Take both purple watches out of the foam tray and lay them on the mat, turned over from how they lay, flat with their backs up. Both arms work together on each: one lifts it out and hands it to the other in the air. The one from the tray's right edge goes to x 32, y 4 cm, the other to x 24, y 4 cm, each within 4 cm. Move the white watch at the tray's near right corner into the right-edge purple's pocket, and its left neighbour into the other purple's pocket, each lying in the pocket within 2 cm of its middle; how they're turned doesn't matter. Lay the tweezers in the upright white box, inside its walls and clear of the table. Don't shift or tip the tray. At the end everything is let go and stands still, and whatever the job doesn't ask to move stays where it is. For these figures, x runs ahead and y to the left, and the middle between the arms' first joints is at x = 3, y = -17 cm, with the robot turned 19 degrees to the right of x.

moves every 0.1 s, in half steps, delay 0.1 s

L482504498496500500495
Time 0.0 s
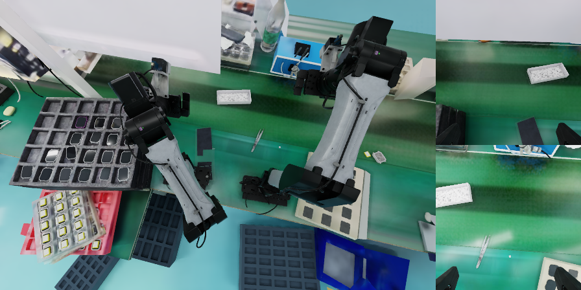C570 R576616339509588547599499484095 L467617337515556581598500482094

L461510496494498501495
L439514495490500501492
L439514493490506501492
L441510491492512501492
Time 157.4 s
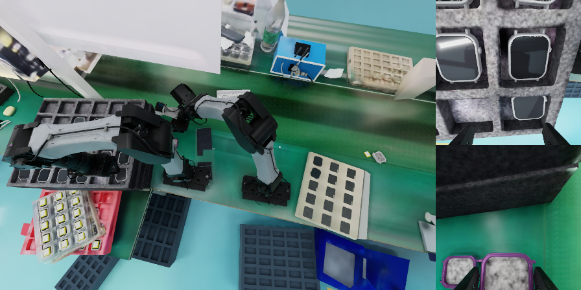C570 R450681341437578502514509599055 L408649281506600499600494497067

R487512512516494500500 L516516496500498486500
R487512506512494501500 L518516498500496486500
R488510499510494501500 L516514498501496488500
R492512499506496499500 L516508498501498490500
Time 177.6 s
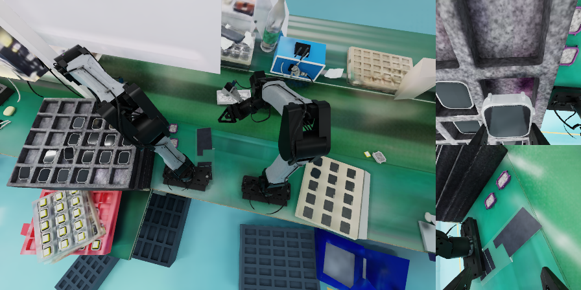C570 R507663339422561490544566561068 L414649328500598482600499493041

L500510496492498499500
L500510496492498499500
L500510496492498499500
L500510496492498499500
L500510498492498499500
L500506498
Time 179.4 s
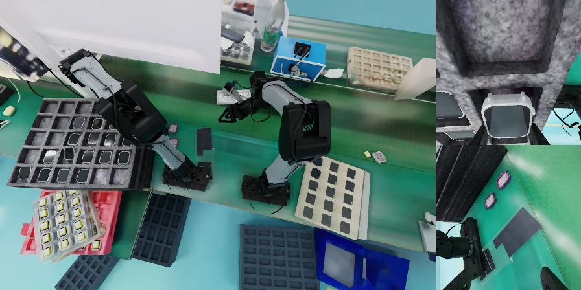C570 R507663339422561490544566561068 L415653326502597476600497494041

L498504500
L500504502
L501504506
L500504504
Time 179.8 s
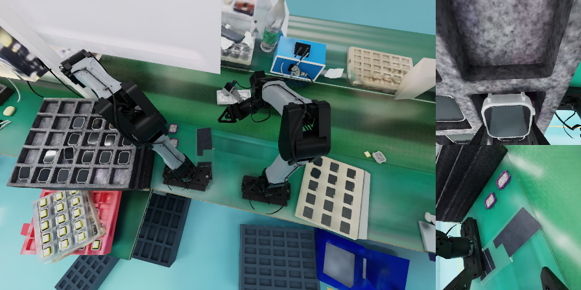C570 R507663339422561490544566561068 L415654327501597477600497494041

L500504504
L500510502504500502500
L500514502506500501500
L500520500508500501500
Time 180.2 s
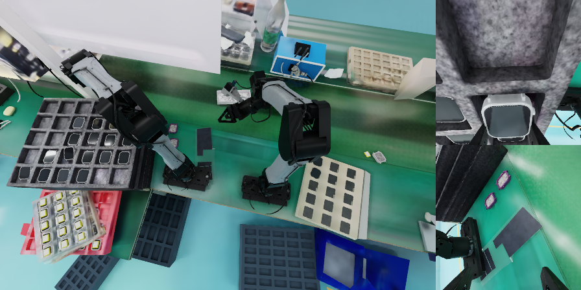C570 R507663339422561490544566561068 L415654327501597477600497494041

L500520500510500501500
L500512502510500503500
L500504504512500503500
L500500502510500503500
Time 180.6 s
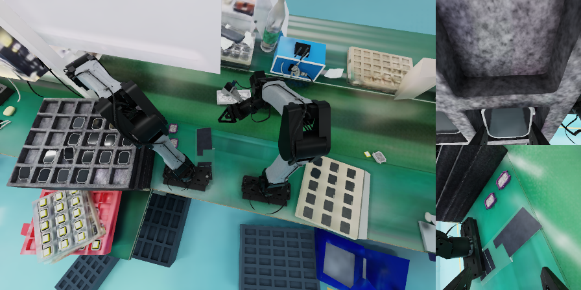C570 R507663339422561490544566561068 L415657327501597477600497494041

L500500502508500501500
L500502502508500501500
L500500502508500501500
L500500502508502501500
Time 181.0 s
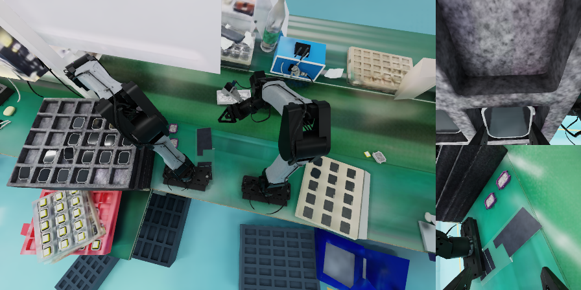C570 R507663339422561490544566561068 L415657327501598479600498494041

hold
hold
hold
hold
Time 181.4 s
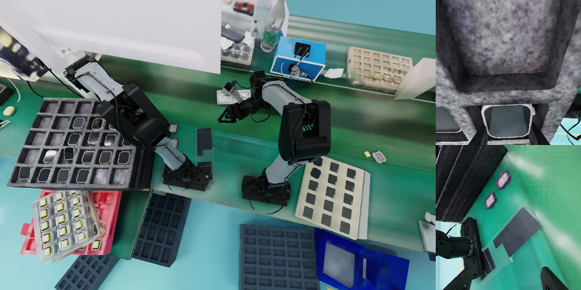C570 R507663339422561490544566561068 L415657327500598481600499494041

hold
L500502502500500500514
hold
L500502498
